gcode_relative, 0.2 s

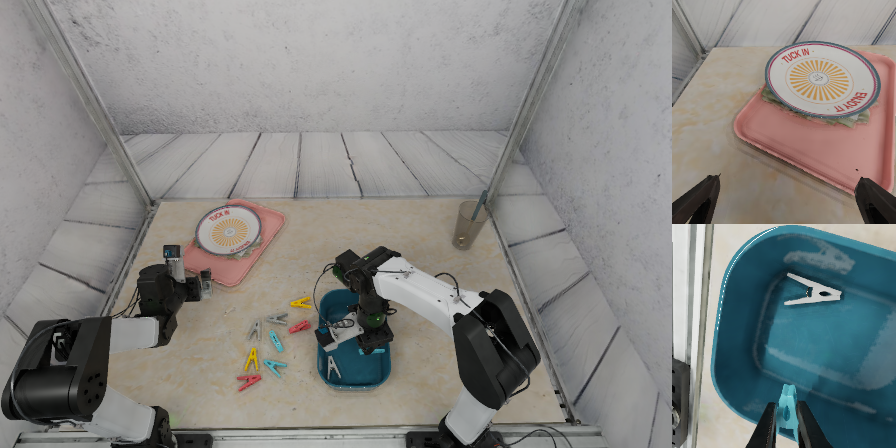R 184 -123 99, -21 5 -98, 94 30 -18, 17. L 390 326 89, 89 5 -45, 4 -100 -2, 93. Camera -153 -57 875, 67 0 -74, -1 -100 0

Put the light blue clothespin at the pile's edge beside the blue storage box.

T1 G91 G1 X0.1 Y-0.3 Z0.3 A0.0 B0.0 C0.0 S0.0
T2 G91 G1 X0.0 Y0.0 Z0.0 A0.0 B0.0 C0.0 S94.1
